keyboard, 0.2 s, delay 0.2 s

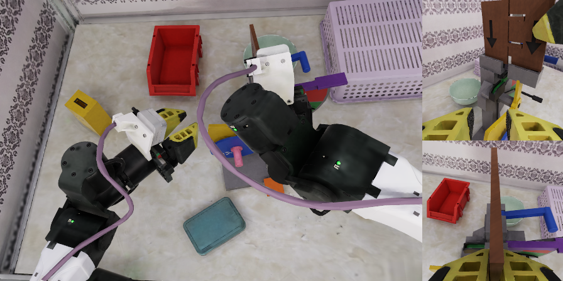R 17 530 319, -12 49 86, 99 -2 14, 6. L -115 573 292, 73 9 67, 68 -2 -74, 26. Camera 853, -12 91 41, 99 13 0

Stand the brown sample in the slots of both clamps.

R> d1 f5 i1 x6
